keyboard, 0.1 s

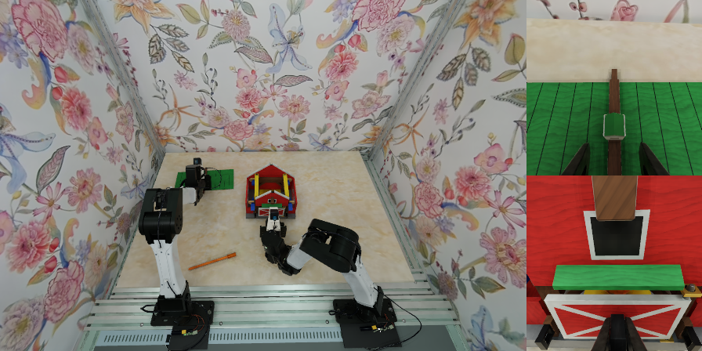R 42 806 471, -3 12 99, 100 2 3, 11. L -285 827 679, -7 59 80, 100 0 8, 39. Camera 872, 1 76 65, 100 -1 0

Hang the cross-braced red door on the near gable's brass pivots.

R> d2 f2 q1 z15 L> f4 w1
